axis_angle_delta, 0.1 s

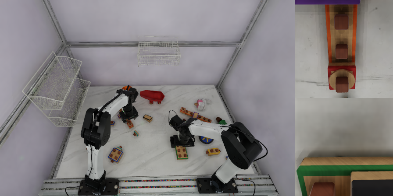R 214 -150 15, -1 0 -100, 5 -100 0, 87. L 363 164 76, 0 0 -100, 50 -87 0, 55. Camera -127 62 878, 65 -1 -76, -2 -100 0

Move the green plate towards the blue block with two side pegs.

right position: 0.0 0.0 0.0; rotation: -0.55 0.83 -0.03 0.1; gripper: 8.3
left position: 0.0 0.0 0.0; rotation: -0.25 -0.97 -0.01 0.1; gripper: 5.5
